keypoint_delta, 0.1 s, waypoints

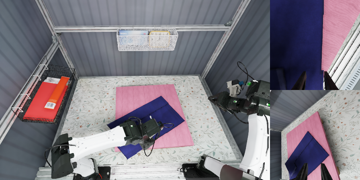R 387 546 382, -34 66 67, 80 58 -17, 23. L 70 722 248, 33 91 24, 54 3 -84, 32. Camera 882, 0 78 63, 100 0 0

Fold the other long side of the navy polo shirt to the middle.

R500501499503502500496497503 L504507497502500490499502499
